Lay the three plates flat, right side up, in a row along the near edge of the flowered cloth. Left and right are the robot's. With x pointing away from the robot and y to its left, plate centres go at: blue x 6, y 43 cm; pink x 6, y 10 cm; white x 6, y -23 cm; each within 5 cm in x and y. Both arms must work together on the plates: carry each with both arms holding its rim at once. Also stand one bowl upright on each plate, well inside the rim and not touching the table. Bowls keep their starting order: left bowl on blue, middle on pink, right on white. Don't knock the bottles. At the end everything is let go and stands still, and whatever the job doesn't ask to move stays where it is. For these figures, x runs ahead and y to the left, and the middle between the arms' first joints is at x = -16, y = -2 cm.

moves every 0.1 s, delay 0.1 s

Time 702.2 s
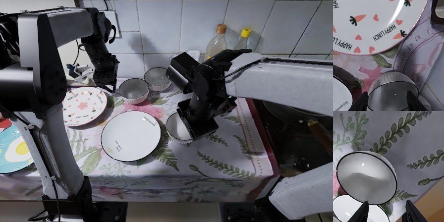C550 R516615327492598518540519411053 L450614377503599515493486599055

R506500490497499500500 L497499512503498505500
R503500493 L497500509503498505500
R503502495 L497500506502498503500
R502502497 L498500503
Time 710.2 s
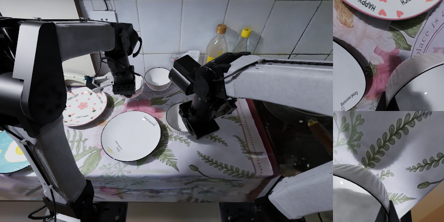C550 R517617328491598515540518410005 L463617367498598518490482598005

R511494513 L466482469499503500500
R513496514498498498500 L466488467498504500500
R513497516498498498500 L468495467497505500500
R514497519498498498500 L468500467497506499500
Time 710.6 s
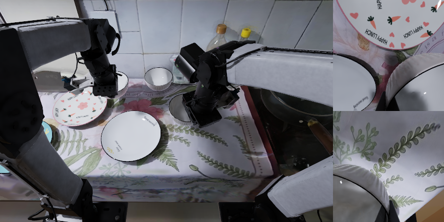C550 R519614334491598517539519410005 L452612361497598520487480597005

R510498513498498498500 L479501474497506499500
R510499513498497499500 L480499476498507498500
R511500514498497499500 L479499476499507498500
R512500518498497499500 L473500472499506498500
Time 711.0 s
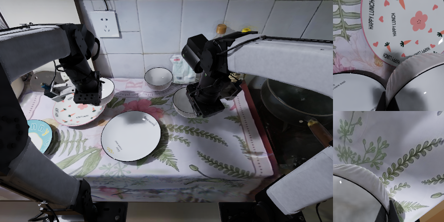C550 R522613342492598517539518410005 L440612352496598517488482598005

R510500514 L479499478499506498500
R509501514499497499500 L480499479499507498500
R509502515498497499500 L479501477499507497500
R511503519 L473502472499506497500
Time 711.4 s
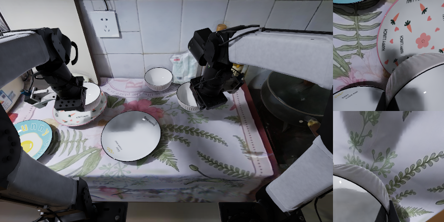C550 R525613348492598516539518410005 L430611345495598517487483598005

R509503515 L481501478500506498500
R509504512 L483500479500508498500
R507505512 L482501478500508497500
R508507516 L475501474499507497500
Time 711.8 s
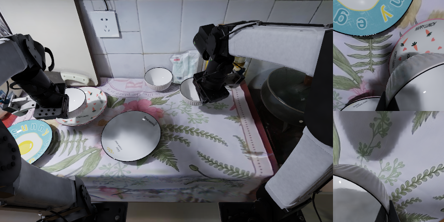C550 R528614355493598516540517410005 L420611338495598517487482597005

R507506512 L482501479500507497500
R506508511 L484501480500508497500
R503509510 L483501479500509497500
R503511512 L477501476501508497500
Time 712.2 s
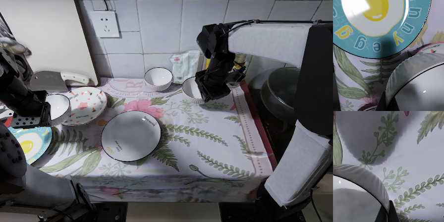C550 R531617359493599514540516410005 L410611331494599516486483598005

R502509510 L484500481501507497500
R502509509 L484501483501508497500
R501509508 L482502484501509496500
R500512507 L475503481501508496500
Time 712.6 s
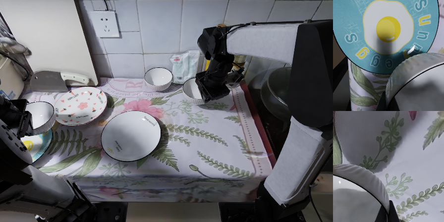C550 R532620362493599514541515410005 L400611323494599516486484598005

R500510505 L481502488501507497500
R501511502 L482507490502508497500
R501512500 L482510492503508498500
R501514498 L480513492504507497500
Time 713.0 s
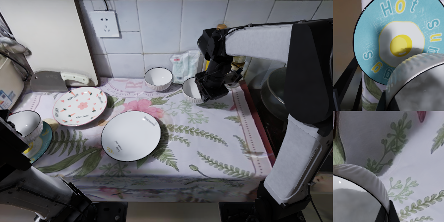C550 R531621364493599515541517410005 L393613316495599513487486598005

R501515496 L483516496504506498500
R501514494 L489517502504507499500
R501512495 L495517506505507499500
R501511495 L499517506504505498500
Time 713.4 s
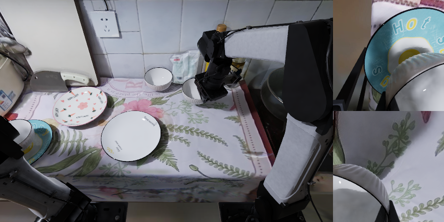C550 R531623365492598516541518411005 L386618311496599513488487598005

R501511494 L502517505504504497500
R501511494 L503515506504504497500
R501511493 L504515506504503497500
R501510494 L505512507504503496500
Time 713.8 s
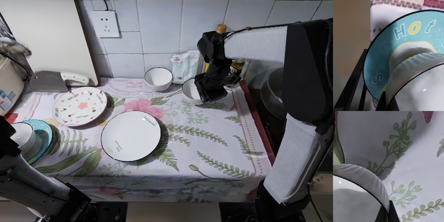C550 R531624365492598517541518411005 L385621310495599513490486599005

R501511493 L505511507504503496500
R501512494 L505510507504503496500
R501513493 L506511506503503496500
R502513493 L507512506503503496500
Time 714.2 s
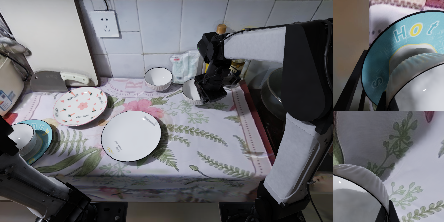C550 R531625365492598517541518411005 L385623311495599514490486598005

R502511493 L507510505503503496500
R501509494 L507508505503503496500
R501508494 L507506506503503496500
R501508494 L507506505503503496500
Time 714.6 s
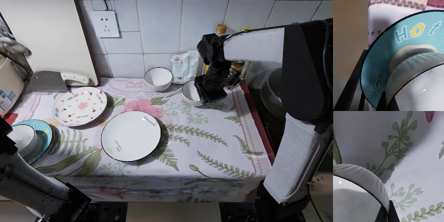C550 R531626365492598517541518411005 L385624311495599514490486598005

R501508494498500500540 L508506505503503496540
R501507494498500500540 L508506505503503496540
R501506494498500500531 L508507503502502496531
R502505494498500500509 L507506501501502496509
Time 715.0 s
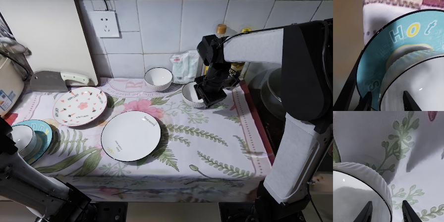C550 R531627365492598517541519411045 L385625312496599517491483598046

R502503495498500500505 L505504500
R501501497 L503502499
R500500498
R500500498
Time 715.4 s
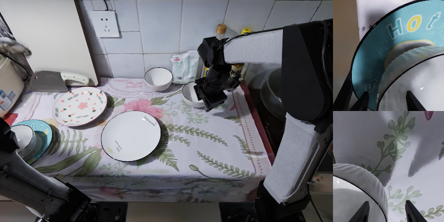C550 R532628364492598516541518410052 L386626313498598518493482598053

R500500498
R500500498
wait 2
R501492498 L500489498
R501484498 L500479497
R500468498501499500500 L506460498501503500500
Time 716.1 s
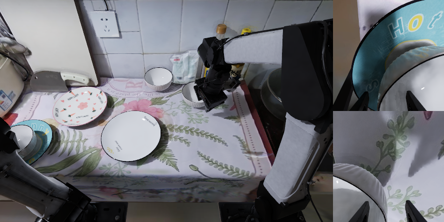C550 R532628364492598515541517410052 L386626312499598518492482598053

R499452500503498501500 L510443500504506500500
R490448494506494503495 L525448501507511499495
R481453484507490505495 L541463501509514496495
R480466479506489505494 L546482500507514494492
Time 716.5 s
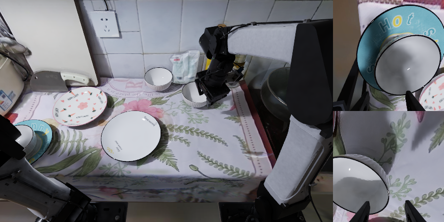C550 R532620363491598515542517411050 L387614313498598521497479598051

R473480474505486505500 L550492502508516492492
R471491471505485506500 L551496504510519492494
R476495478505488505500 L542496505509516494500
R473492482508487507500 L542494506511518495500
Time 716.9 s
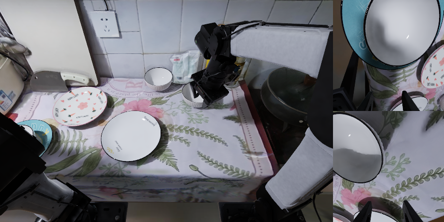C550 R525614352484598516554522418045 L401611312508596528510471595041

R470489485510486508500 L544493507513519495500
R475490489509488507500 L537494506510516495500
R473489488510487508500 L540494506511517495500
R471490487511486509500 L543494507512519494500
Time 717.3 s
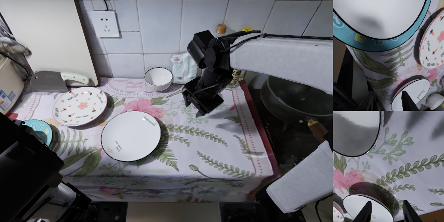C550 R518613345478596516563527427045 L412610313516592535523462589041

R465492480512483510500 L551496506514522493500
R462490478512481511500 L555494506515523493500
R471489490511487509500 L540493505512517494500
R471490491511487509500 L540494505512516494500
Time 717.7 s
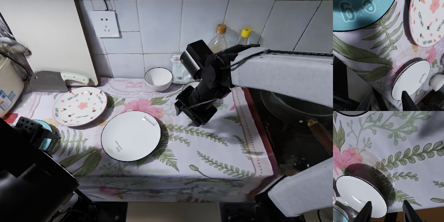C550 R510614336468593517572535440045 L425610314528587541538451579041

R469492488511486510500 L542497506513517494500
R473493488509488509500 L538498505511515494500
R472494488510488509500 L536501505512514495500
R472496491510489510500 L533504506511513495500
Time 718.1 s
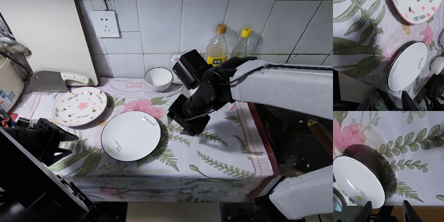C550 R504615330461591517577542451045 L436611315538582543546443568041

R471499489510489509500 L535507506511514495500
R477496494509492508500 L524502507510510496500
R480495501509494508500 L514504508510507497500
R484495504508495508500 L509506508509506498500
